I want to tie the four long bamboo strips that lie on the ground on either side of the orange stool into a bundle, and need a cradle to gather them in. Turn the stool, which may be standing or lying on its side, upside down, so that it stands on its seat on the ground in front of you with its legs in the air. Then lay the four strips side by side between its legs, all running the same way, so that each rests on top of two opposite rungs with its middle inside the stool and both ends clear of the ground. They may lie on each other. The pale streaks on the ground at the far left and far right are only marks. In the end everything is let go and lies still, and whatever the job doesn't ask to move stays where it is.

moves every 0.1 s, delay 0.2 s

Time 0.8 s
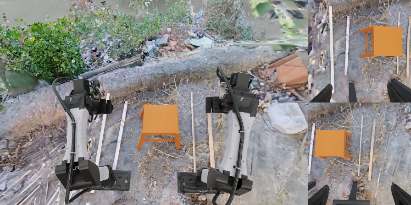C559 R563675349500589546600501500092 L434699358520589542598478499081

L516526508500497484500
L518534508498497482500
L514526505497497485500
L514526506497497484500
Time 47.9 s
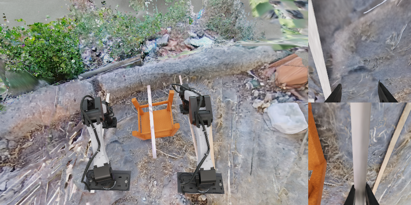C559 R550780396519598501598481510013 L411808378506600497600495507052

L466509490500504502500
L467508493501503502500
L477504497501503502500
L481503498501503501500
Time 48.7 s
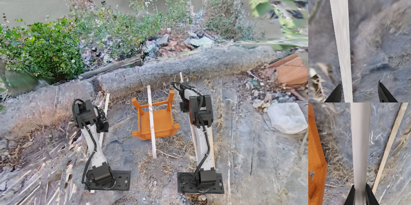C559 R550779397520598502598480509013 L398813373503600496600497504052

R500502499 L487502498
R500502499 L487501499501502501500
R500502499 L489501499
R500502499 L491501498
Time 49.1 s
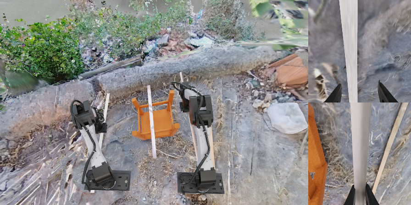C559 R550779397520598502598480509013 L395814372502600496600498503052

R500502499 L492500498
R500502498 L492500499
R500502499 L493500499
R500502499 L494500499
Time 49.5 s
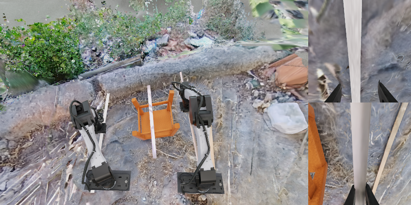C559 R550779397520598503598480509013 L394814372502600496600498502052

R500502499 L495500499
R500503498 L495500499
R500503498 L495500499
R500503498 L496500499
R501502498 L498500499
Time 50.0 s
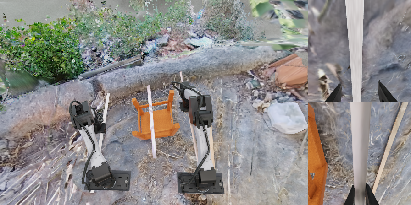C559 R550778397520598503598480509013 L393814372502600496600498502052

R500502498
R500502498
R500502498
R500502498
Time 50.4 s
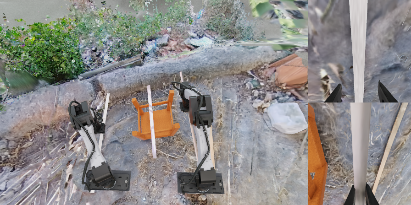C559 R550778397520598503598480509013 L392814372501600496600499501052

R500502498
R500502498
R500502498
R500502498
R500502498
R500502498
R500502498
R500502498
R500502498
R500502498
R501502499
R501502499
R500501499
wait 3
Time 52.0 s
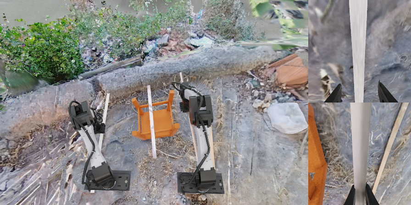C559 R550779397520598502598480509013 L392814372502600496600498501052

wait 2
R495493499
R490486499
R481474500
R474463504503501501490
R472454510506503501490
R467449518509503501490
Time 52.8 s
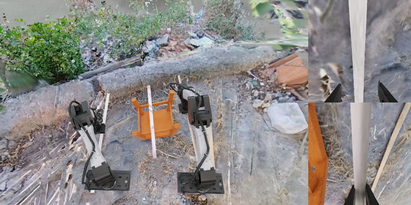C559 R545779391521598494597480513013 L392814372502600496600498501052

R462447523511504502490
R461452522511504502490
R458464518511504502490
R457474516510504502490
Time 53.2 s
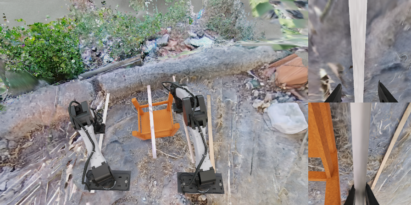C559 R535771391522597493597479514013 L392814372502600496600498501052

R454481514509504502490
R463485513507502503490
R462497508505502503490
R464508504502503502490
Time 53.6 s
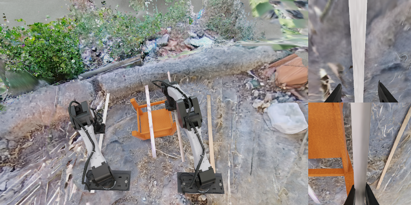C559 R521765393522598500597478512013 L392814372502600496600498501052

R461512503502504502490
R468508503502504502490
R470511504503504503490
R471517507504504503490
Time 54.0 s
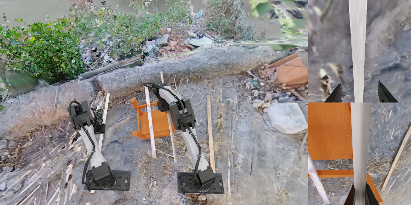C559 R511770392523597499597477513013 L392814372502600496600498501052

R470524506503504502490
R469531504502503502490 L500505501
R472534503502503502490 L499511501
R476533504502503503490 L499517501
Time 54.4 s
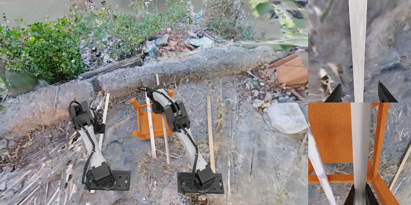C559 R503778392523597500597477512013 L392814372502600496600499501052

R481533505503504503490 L499528500
R484533506503504503490 L498535502
R490526506503503503490 L497530504
R494520507503503503490 L498523504
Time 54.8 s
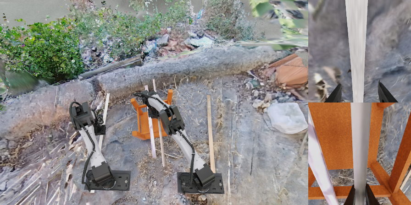C559 R498792391524597499597477511013 L393822371502600496600498501052

R495508509503502503490 L497511507
R495505508503502503490 L496505509
R496503506502502503490 L496502508
R497502505502502503490 L497503507
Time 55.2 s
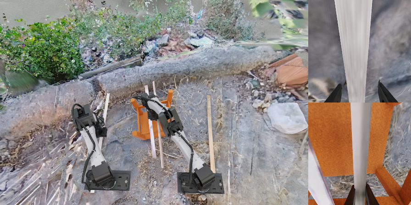C559 R497796391523597499597477511013 L393827370502600495600498502052

R497502505502502503490 L497503506
R498502504501502502490 L498503506
L498502504
R499501503 L499502502
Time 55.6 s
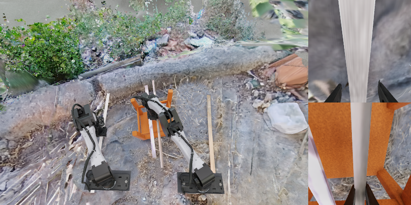C559 R496797392522598501597478510013 L392827371502600496600498502052

R499499502501501501514 L500501501500500500460
R499499501501501501512 L500501500500500500460
R500499500500500500509 L500500500500500500469
L501500500500500500477
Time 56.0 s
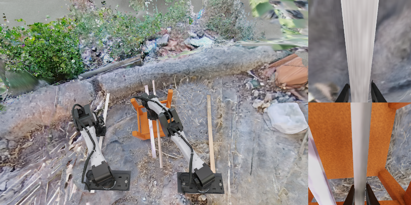C559 R496798392521598501597479509025 L392827372501600496600499501024

L500500500500500500477
L500500500500500500477
R500491501
R500484500
R504470501 L500493500
R506454504501500501500 L501487500
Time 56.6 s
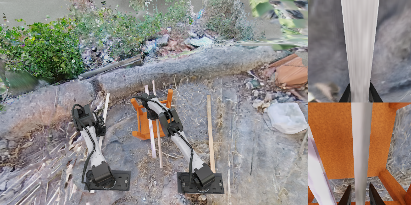C559 R496798392521598500597479509025 L392827372501600496600499501024

R502451511503500503500 L501487500
R512451517505501505532 L501475505
R527460514503501504532 L501463510500500499490
R530469511502501504514 L500458515
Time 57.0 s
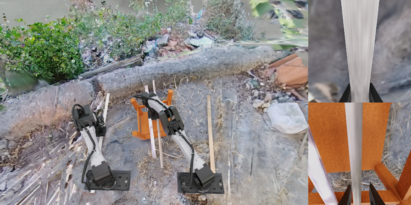C559 R498790390521598498597479508042 L392827371502600496600499502024

R534474512502500504500 L499454528503499499490
R534477511503500505500 L501454536504499498490
R537477510503499506500 L501453546505498497490
R528478510503499505500 L501458546507499499490
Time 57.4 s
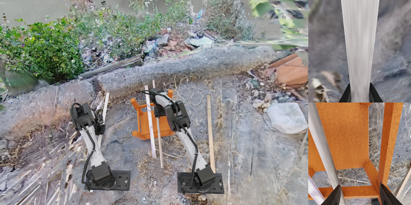C559 R511787392519598497598481504056 L392820372505599491600496503024

R529479509503498505500 L503456547509499498490
R531482509504498505500 L506453541507499497490
R536482506504498505500 L506448544507498496490
R529482507504498504500 L504453542508498497490
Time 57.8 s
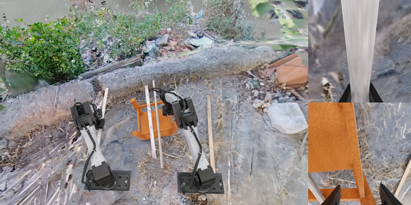C559 R522786393515599497599485501056 L392812380508599491600492504024

R530483507504498504500 L507450536509498496490
R532486507504498504500 L511447526507498494490
R536488505504498504500 L513440524507497492490
R529487505504498504500 L510445527508498494490
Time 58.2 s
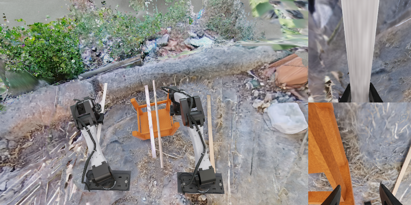C559 R534787393512599497599488498056 L394805386513599493599487506024

R530490504505498504500 L508451527509498496490
R531492505506498504500 L507457522508498497490
R534494503505498504500 L509459516507498496490
R528492503504498503500 L509463514506499497490
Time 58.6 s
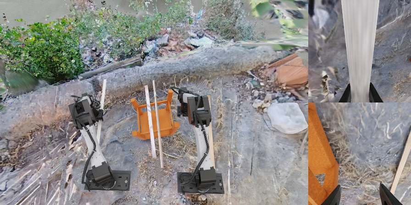C559 R546790392508600499600492496056 L396796389519598496598482509024

R528494502505497502500 L508468512505500497490
R529498502506497502500 L507474508503500498490
R533501500505497503500 L507478506
R527497501504498502500 L506478508503500499490
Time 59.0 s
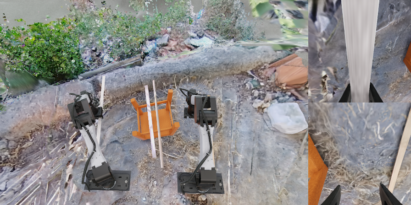C559 R556794391506600501600494494056 L396792391521598498597479509024

R528502499504498502500 L505479508503500499490
R528509496504498502500 L505480507503500500490
R530514494504497503500 L504486506
R524513492502497502500 L503494502
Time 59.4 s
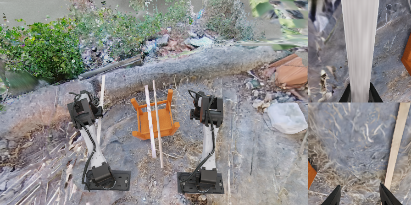C559 R566796391505600506600496492056 L397789392521598500597479509024

R524520487500497502500 L501501498
R523527483500497502500 L500504496
R525532481500497503500 L500504497
R521526482499498503500 L499503498
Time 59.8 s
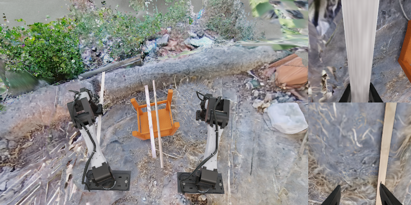C559 R576800390504599511599497490056 L398786393521598502597479508024

R521525483499498502500 L499502498
R519524486501497502500 L499502499
R518525487501497502500 L500502499
R517523485500497502500 L500502499
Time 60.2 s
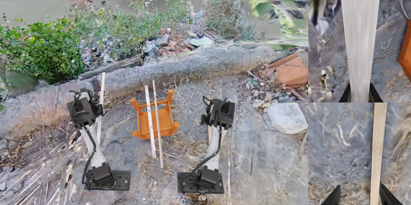C559 R585808387503599513599498489056 L398786393521598502597479508024

R512517489500497502500 L500502499
R508513493501497501500 L500502499
R507510497502497501500 L500502499
R507510496501497501500 L500502499
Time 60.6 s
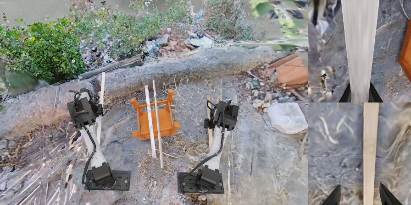C559 R591814383502599513599499488056 L398786393521598502597479508024

R506510495 L500502499
R506509497 L500502499
R507507500502498501500 L499502499
R508506503503498501500 L499502499
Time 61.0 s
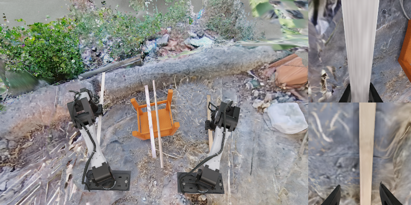C559 R592816380501599512599500489056 L398786393521598502597479508024

R507504504503498500500 L500502499
R506503504502498500500
R503502504 L500502499
R503501504 L500502499
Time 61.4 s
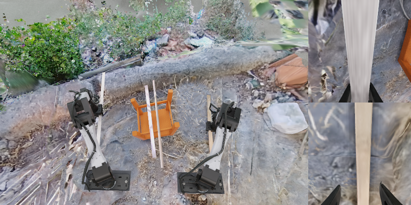C559 R594818380501599513599500488056 L398786393521598502597479508024

R503501504
R503501504
R503501504 L500502499
R502501503 L500502499
R501500502
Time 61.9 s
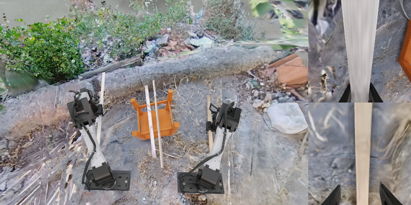C559 R594818380501599513599500489056 L398786393521598502597479508024

hold
hold
hold
hold
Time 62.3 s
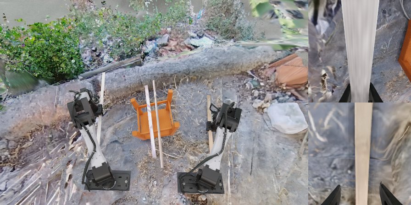C559 R594818380501599514600501490056 L398786393521598501597479508024

L509501499
L517500498
L531498497
L539490503502499500490
L541481508504498501490
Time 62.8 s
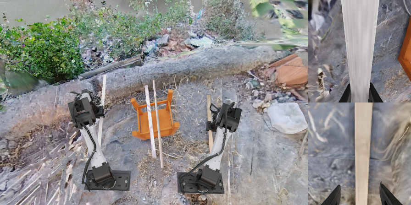C559 R594818381501599514600501490056 L403790389522597497597478509024

L539472514506497501490
L538470517508496501490
L539472515507496501490
L530476512505496500490
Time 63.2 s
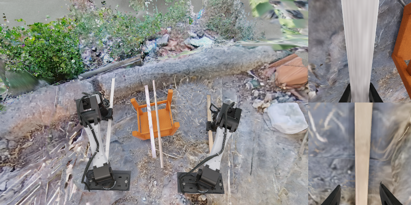C559 R595818381501599514600501490056 L417791388522598496597479509024

L531477511505496500490
L535477512506496500490
L539475512506496500490
L533475514506497500490
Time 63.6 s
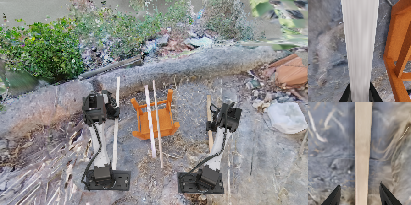C559 R595818381501599514600501490056 L428790388521598496597480510024

L533475515506497500490
L535474515506497500490
L539473515506496499490
L532474515506497499490
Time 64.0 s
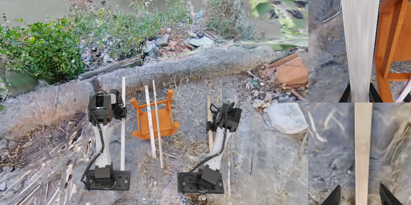C559 R595818381501599514600501490056 L440788388520598496597480511024

L533473516506497499490
L536472517506497499490
L540470519506497499490
L535469521507498499490
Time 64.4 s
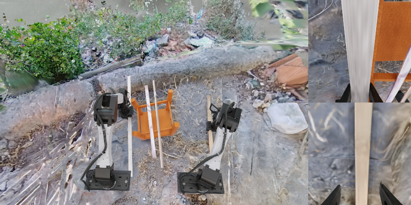C559 R595818381501599514600501490056 L451787388520598495597481512024

L536473525508498499490
L538479524508497499490
L534482524507497499490
R501507501 L529499518505498499490
